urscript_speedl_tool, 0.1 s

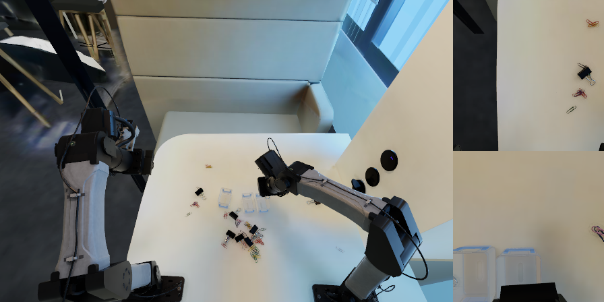R 159 723 409, -7 91 40, 99 1 13, 32. L -267 530 376, 2 88 47, 100 -1 -2, 92. Camera 846, 1 78 63, 100 -1 0

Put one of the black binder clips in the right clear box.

speedl(in_tool([-0.031, -0.023, 0.009, 0.00, 0.14, -0.02]), a=5) # right
rq_move(181) # right
speedl(in_tool([0.000, 0.000, 0.000, 0.00, 0.00, 0.00]), a=5) # left
rq_move(0) # left
